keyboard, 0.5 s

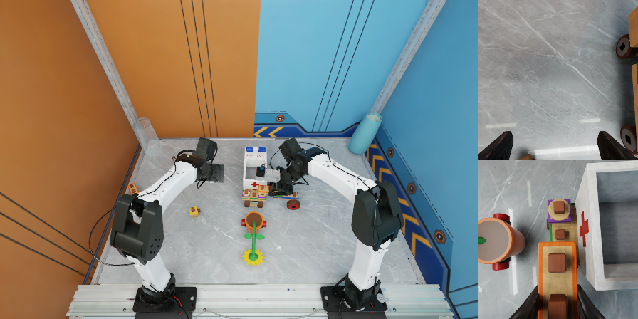R 117 747 480, -49 87 4, 9 0 100, 31. L -127 735 548, 4 86 51, 100 -1 -7, 84. Camera 871, -1 76 65, 100 1 0

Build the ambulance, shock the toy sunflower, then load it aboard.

R> f9 w2 i1 j1 x31 L> x1
